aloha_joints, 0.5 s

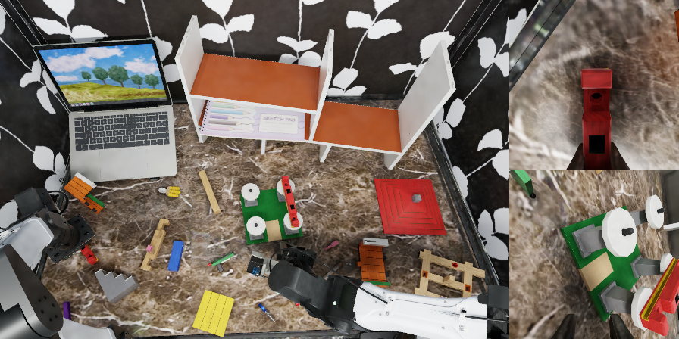R joints 67 84 34 -2 33 -24, 213 -39 69, 70 26 -66, 71 -29 64, 31. L joints 32 97 50 -28 -3 -8, 270 484 15, 20 17 -97, 66 -75 0, 18. Camera 22 40 818, 49 -2 -87, -3 -100 1
[0.558, 1.696, 0.873, -0.488, -0.046, -0.144, 0.19, 1.164, 1.460, 0.593, -0.041, 0.568, -0.422, 0.32]

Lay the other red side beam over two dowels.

[0.465, 1.532, 1.046, -1.101, -0.007, -0.278, 0.03, 1.164, 1.460, 0.593, -0.041, 0.568, -0.422, 0.32]
